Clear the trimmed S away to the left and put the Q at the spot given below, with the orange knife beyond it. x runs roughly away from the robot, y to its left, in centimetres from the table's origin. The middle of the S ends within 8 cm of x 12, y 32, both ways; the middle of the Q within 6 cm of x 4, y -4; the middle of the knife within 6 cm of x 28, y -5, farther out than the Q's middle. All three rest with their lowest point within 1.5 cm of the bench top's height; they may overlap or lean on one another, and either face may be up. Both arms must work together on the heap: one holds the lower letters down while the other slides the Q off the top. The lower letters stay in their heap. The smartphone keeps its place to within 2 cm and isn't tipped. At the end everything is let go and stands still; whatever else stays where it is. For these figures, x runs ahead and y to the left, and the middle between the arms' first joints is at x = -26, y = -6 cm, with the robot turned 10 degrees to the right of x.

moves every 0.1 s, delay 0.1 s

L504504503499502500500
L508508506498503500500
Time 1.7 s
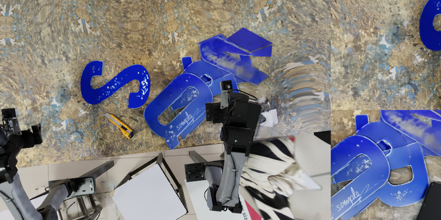C587 R547775274495588548599499511092 L371774252494587548599500512092

L517518513496508500500
L525526520495511500500
L534537529493516500500
L540542536492519500500
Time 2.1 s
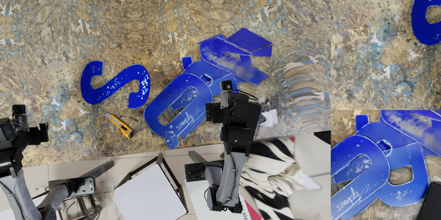C587 R547775274495588548599499511092 L377780255499590544600500502092

L543545540492520501500
L544547542493521502500
L545547541493522503500
L546547541493523503500
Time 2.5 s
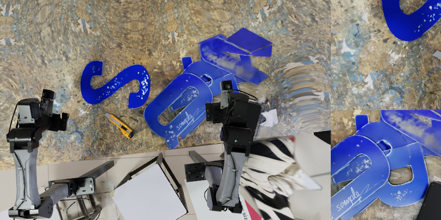C587 R547775274495588548599499511092 L392796266508594532598499480092

L546547541493524504500
L546544541494524504500
L547539543496525505500
L547538543497525505500
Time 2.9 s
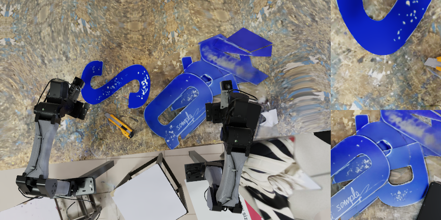C587 R547775274495588548599499511092 L407814278511598518590498457092

L545540540496525505500
L543543537495525506500
L536541530494523506500
L531539523494521507500
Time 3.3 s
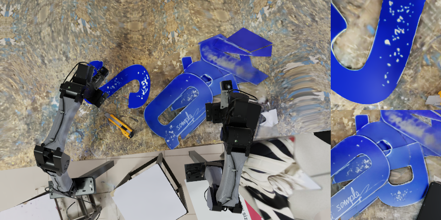C587 R547775274495588548599499511092 L423829292510599511577500437092

L522532513494517506500
L516528505493515506500
L508520499493510505500
L504515496494506504500
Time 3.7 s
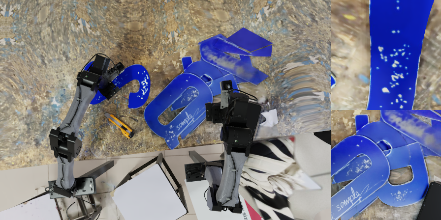C587 R547775274495588548599499511092 L432839301508599509566502425092

L500510491494504504500
L499506490494503503500
L499504490494503503500
L499505490494502502500
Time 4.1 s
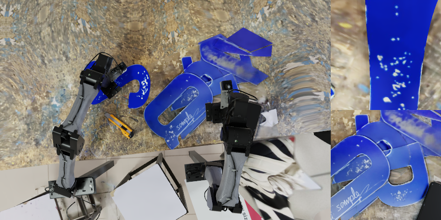C587 R547775274495588548599499511092 L433841302507599508564502423092

L499506490494502502500
L499506489494502502500
L499505491495502502500
L499503493496501502500
